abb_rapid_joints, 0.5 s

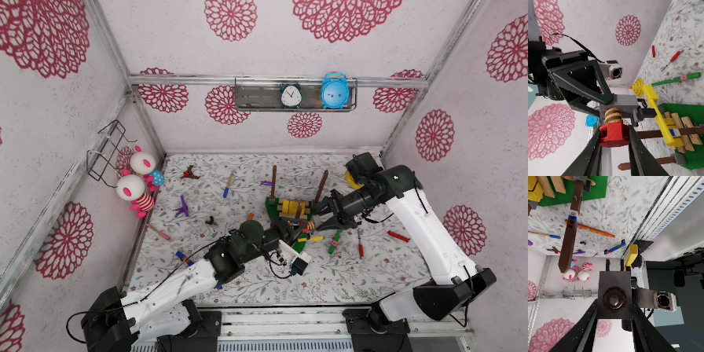R joints 21 88 100 -90 -48 110, 211 -85 310, -12 73 -67, -99 -15 2, 39. L joints -56 67 44 16 8 84, 206 -42 298, 44 -89 -12, -12 7 -99, 33. Camera -93 83 909, 62 -3 -79, -2 -100 2
T_ROB_R: MoveAbsJ [21.4,88.5,100.4,-89.5,-47.6,109.7], vmax, fine, tool0;
T_ROB_R: g_MoveTo 38.6;
T_ROB_L: MoveAbsJ [-55.7,67.2,44.2,15.9,8.1,84.1], vmax, fine, tool0;
T_ROB_L: g_MoveTo 32.8;

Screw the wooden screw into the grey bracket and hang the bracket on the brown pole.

T_ROB_R: MoveAbsJ [21.4,88.5,100.3,-88.9,-48.2,109.7], vmax, fine, tool0;
T_ROB_R: g_MoveTo 0.0;
T_ROB_L: MoveAbsJ [-55.2,66.8,45.2,13.6,9.4,83.6], vmax, fine, tool0;
T_ROB_L: g_MoveTo 0.0;
